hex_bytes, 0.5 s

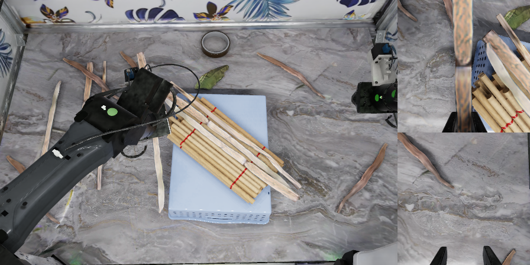R 389 684 394, -1 88 47, 100 0 1, 37. L -111 671 327, 5 88 46, 97 -15 17, 15. Camera 838, -1 91 41, 100 1 0

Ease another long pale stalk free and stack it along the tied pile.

8008008008008008009C973FA3E6ED84E88053CFFF
